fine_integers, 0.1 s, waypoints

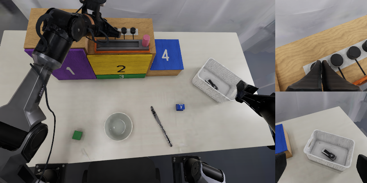R 254 -401 342, 74 -30 -60, -39 -92 -3, 97. L 540 54 274, 64 -29 -71, -41 -91 1, 0. Camera 150 -6 707, 29 -10 -95, -5 -99 9
25409,-40127,34190,26224,-5473,13224,9716,54030,5443,27360,27024,-5763,11091,0

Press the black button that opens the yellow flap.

25206,-39766,34960,25979,-4987,13556,9758,54832,5337,27509,26988,-5708,11248,0
